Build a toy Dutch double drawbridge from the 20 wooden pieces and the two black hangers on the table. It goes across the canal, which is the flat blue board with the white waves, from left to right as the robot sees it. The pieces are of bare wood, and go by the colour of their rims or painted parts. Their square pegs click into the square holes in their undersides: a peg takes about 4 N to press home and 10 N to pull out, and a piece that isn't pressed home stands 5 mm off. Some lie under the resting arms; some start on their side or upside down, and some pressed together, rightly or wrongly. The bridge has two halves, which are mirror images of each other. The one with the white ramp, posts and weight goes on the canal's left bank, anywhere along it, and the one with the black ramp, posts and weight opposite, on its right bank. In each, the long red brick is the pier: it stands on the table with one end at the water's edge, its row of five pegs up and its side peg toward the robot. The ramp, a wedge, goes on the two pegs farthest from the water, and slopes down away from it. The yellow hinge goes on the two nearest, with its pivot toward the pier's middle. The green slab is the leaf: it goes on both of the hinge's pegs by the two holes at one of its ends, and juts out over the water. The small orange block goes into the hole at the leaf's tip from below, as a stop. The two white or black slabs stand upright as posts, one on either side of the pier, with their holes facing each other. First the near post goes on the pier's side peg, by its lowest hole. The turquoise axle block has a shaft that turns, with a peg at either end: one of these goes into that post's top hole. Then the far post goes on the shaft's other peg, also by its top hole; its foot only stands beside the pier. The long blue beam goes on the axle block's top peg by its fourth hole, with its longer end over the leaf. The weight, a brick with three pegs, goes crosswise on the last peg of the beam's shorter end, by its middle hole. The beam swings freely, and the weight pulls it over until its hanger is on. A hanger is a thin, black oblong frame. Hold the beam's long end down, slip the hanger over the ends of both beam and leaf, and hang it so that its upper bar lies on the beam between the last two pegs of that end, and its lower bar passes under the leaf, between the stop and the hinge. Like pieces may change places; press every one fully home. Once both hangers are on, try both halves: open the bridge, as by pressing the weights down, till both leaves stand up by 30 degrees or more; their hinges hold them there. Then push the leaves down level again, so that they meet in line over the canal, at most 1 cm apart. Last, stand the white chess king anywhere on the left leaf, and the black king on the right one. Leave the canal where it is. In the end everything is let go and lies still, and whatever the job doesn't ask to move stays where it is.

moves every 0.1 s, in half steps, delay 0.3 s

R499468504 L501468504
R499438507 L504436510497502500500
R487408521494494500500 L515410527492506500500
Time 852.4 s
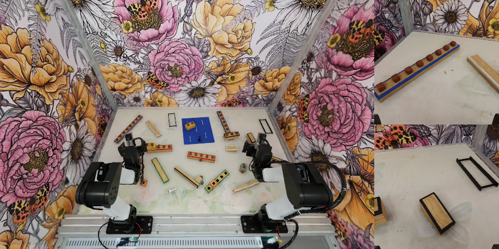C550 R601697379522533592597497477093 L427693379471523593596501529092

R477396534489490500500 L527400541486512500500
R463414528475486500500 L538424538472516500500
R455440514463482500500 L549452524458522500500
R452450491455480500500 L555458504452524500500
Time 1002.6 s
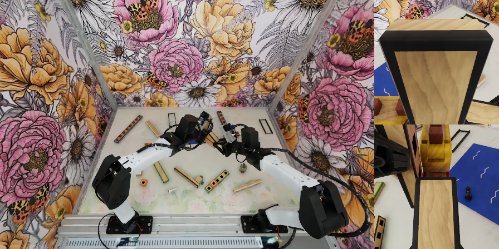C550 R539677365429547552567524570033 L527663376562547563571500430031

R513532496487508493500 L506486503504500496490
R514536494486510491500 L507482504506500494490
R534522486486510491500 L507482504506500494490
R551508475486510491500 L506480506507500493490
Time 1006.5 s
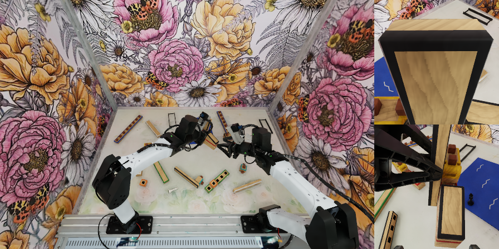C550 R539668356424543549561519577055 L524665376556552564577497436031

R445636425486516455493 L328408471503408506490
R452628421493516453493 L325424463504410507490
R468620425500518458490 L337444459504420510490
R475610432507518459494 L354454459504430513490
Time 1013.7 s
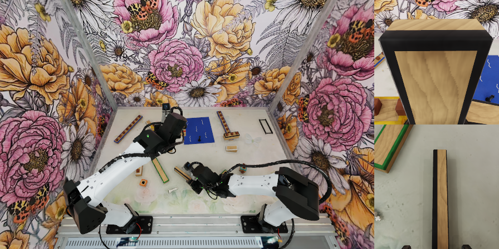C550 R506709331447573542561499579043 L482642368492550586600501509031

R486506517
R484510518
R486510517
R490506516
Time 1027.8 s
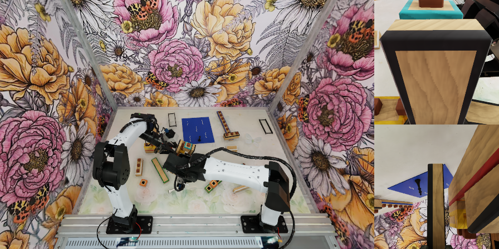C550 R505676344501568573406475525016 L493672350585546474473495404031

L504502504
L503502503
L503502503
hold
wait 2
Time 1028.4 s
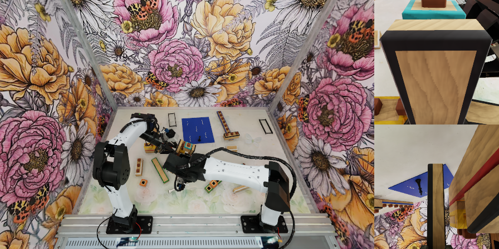C550 R506676344501568573406476525016 L493672350585546474473496404031

hold
hold
hold
hold
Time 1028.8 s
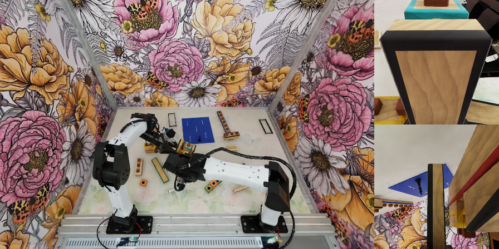C550 R506676344502568573406475525016 L493672351585546474473496404031

hold
L500500497
L503502497
L504502496
L504502496
L501500496
L499500496
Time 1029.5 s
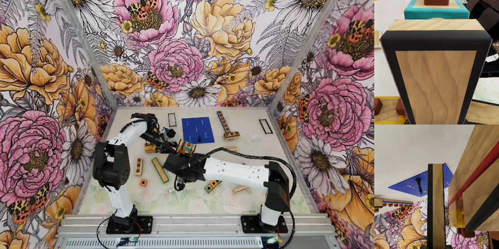C550 R505676345501568573406475525016 L494672351585546474473496404031

L499500496
L497500497
hold
hold
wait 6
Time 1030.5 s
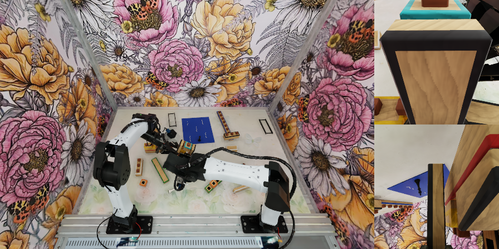C550 R505676344501569573406475525016 L494673351585546474473496404031

hold
hold
hold
hold
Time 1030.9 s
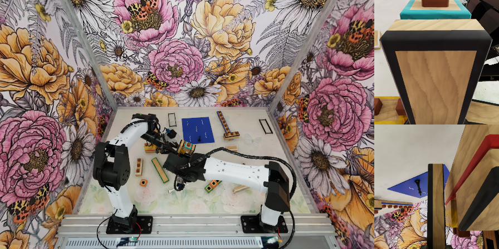C550 R505676344501568573406475525016 L494673350585547474473496404031

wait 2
L501500499
R500500500 L506502497497498500490
R490496501501498504490 L509504494
R482494501501496507490 L511506492496500501490
R473488501504494510490 L514508489
R463486503504494513490 L517510489496506501490
R460484503506492514490 L514510489496508507490
R456480504506492517490 L511510489499508513490
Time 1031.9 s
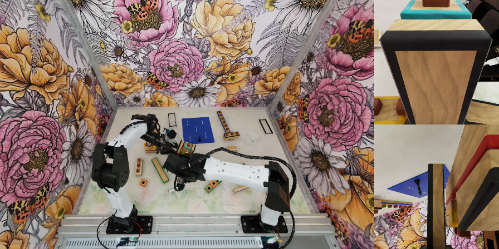C550 R505676344501568573406475525016 L494673350585547476475496403031

R456482504506492517490 L516510487496512507490
R458482503506492517490 L518510487492516500490
R458482503506492517490 L520512486492510494490
R458482503504492516490 L523514483489504489490
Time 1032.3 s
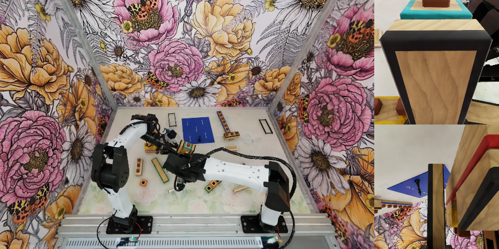C550 R505676344501568573406475524015 L494673350584548476475496403031

R458482503504492516490 L520512483492498494490
R459482504506492517490 L517510486496494501490
R456478507507494518490 L513504490497500506490
R458476508507494518490 L514504492497508506490
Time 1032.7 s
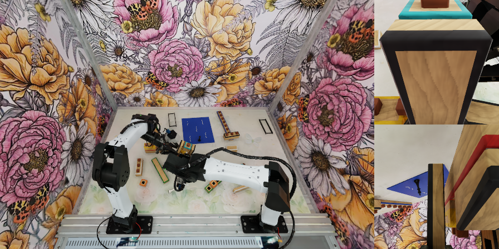C550 R505677344501569572406476524015 L494674350586545475474496404031

R467482507506496514490 L514504494494510503490
R476486507504498513490 L513502496496508501490
R482490504503498508490 L513504496493508499490
R484492504501498507490 L513504496493506499490
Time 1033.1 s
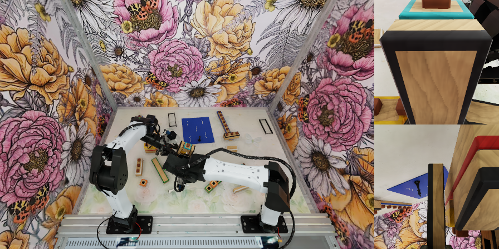C550 R505677344500568573406475524015 L494673350585548478476497403031

R490494504501500507490 L511504497493506499490
R496498504500500506490 L510502499493504499490
R500500503500502503490 L508500500493504499490
R503500503499502501490 L507500501494504497490
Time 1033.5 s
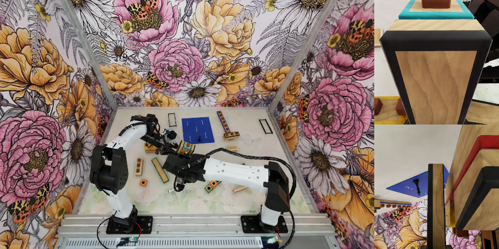C550 R505676344500568573406475524015 L494673350585548477476497403031

R503500503 L507500501494504497490
R503500503 L508500500493504496490
R503500503 L508500500493504496490
R503502503 L508500500493504496490
R503502503 L508500500493504496490
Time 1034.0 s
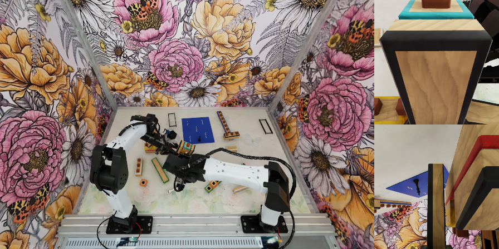C550 R505676344500568573406475524015 L494673350585548477476497403031

L508500500493504496490
R503502503 L508500500494502497490
R503500503 L508500500494502497490
L508502500494502497490
L507500501494502497490
L507500501494500497490
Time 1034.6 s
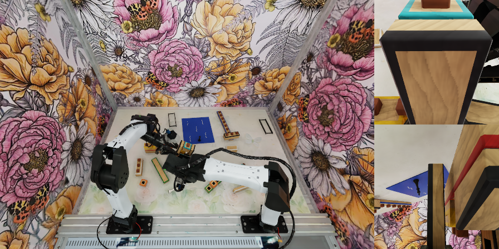C550 R505676344500568573406475524015 L494673350584548476475497403031

L508500500494500497490
L508500500494500497490
L508500500494502497490
L508500500494502497490
L507500501494502497490
L508500500494500497490
L507500501494500497490
L507500501494500497490
L507500501494502497490
L507500501494502497490
L507500501494500497490
L507500501
L507500501
L507500501
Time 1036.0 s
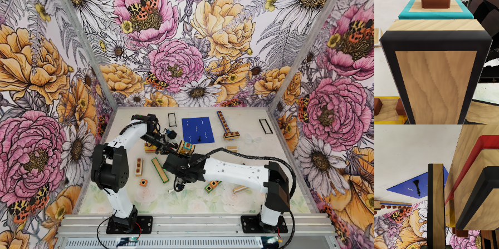C550 R504676344500569573406475524016 L494673350584548476474496403031

R501500499501500499525 L507500501
R501500499501500499525 L507500501
R501500501501500499520 L507500501
L500500506
L497500508
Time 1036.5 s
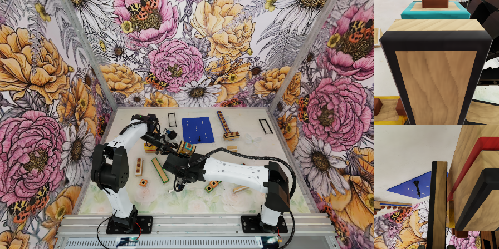C550 R504677344500569572406475524039 L495673349584547475474496404031

R503498503 L497498508
R503482486 L497500508
R500468469 L496500507
R503450452 L496502507
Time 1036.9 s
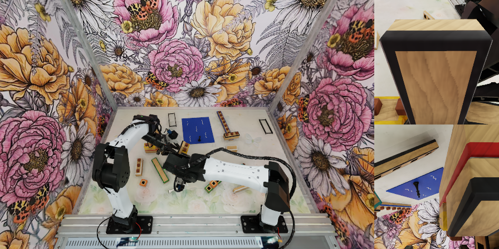C550 R504677343500569572406475523039 L495673349585546474473494404031

R509444438 L496502507
R517462455501504496500 L496502507
R526478477503508494500 L496502507
R528490494503508494500 L496502507
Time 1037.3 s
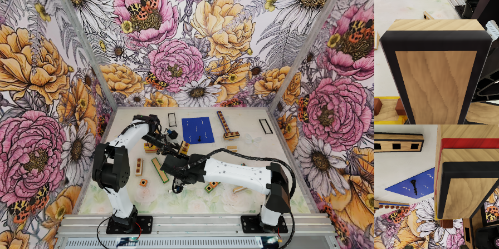C550 R501671338496569572406472522039 L495673349585546474473494404031

R523490500504506496500 L496500507
R517490500506506497500 L496502507
R516488501507506499500 L497502506
R516488501507504499500 L500500506
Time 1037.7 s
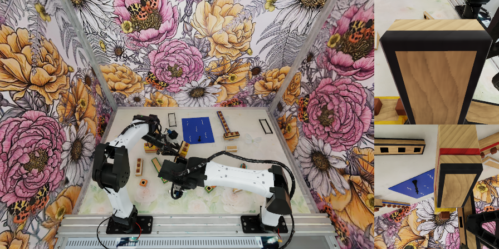C550 R502669334497570571406474522039 L495673349585546474473494404031

R514488503507504499500 L499500504
R514488503507504499500 L499502504
R514488503506504497500 L499502504
R514490503506504497500 L499502504
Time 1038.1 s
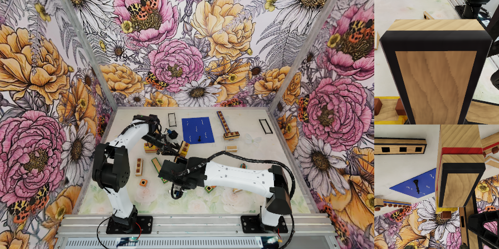C550 R503669335498570571406474523039 L495673349585546474474494404031

R513488501506504497500 L499502504
R513488501506504500500 L499502504
R513488501506504500500 L499502504
R513490501506504500500 L499502504
R513490501506504500500 L499502504
R513490501506504497500 L499502504
R514490500506504497500 L499502504
R513490501506504500500 L499502504
R513490501506504500500 L499502504
R513490501506504500500 L499500504
R513490501506504497500
R513490501506504497500
R513490501506504500500
R513490501506504500500
R517500494506520511500
R521512485506536525500
R530528476507558541500
R535542468507572550500
R540546463508580557500 L513508499500510517490
R541546465513586561500 L525516497501518535490
R547550468515588561500 L537526492503526562490
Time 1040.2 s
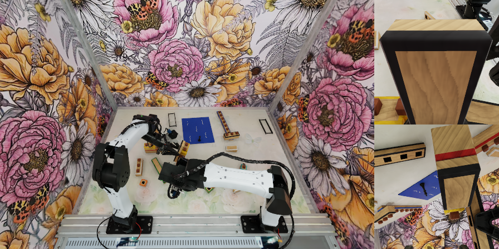C550 R504672332501570571419459541039 L495673349585546474474494404031

R547550468520588562500 L541540476503532585490
R550548470522588562500 L530552470508530599490
R548546472524586564500 L516564473515526606490
R550542473528584565500 L499576479527520609490
